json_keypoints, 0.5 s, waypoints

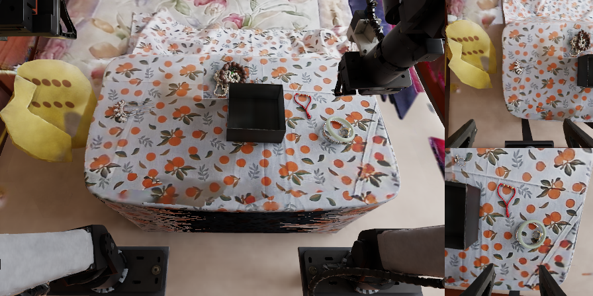R 307 -224 155, 28 2 -96, 7 -100 0, 47. L 276 277 312, 45 -1 -89, 1 -100 2, 93. Camera -34 23 565, 47 0 -88, 0 -100 0
{"right": {"points": [274.1, -226.5, 270.3, 305.1, -190.2, 155.1, 309.7, -257.5, 154.9]}, "left": {"points": [221.7, 278.3, 419.6, 276.1, 220.6, 313.2, 274.9, 333.8, 311.4]}}

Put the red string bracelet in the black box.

{"right": {"points": [332.1, -191.0, 156.6, 363.0, -168.9, 41.1, 365.1, -208.5, 40.9]}}
